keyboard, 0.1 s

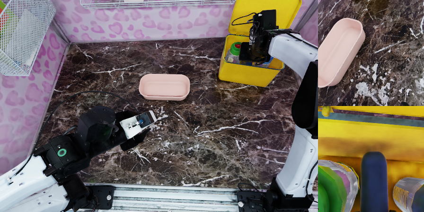R 319 601 525, 15 84 52, 98 -5 -20, 25. L -93 528 219, 58 59 55, 41 38 -83, 49. Camera 699, -7 88 46, 100 8 0

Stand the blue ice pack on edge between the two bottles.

R> f2 x25
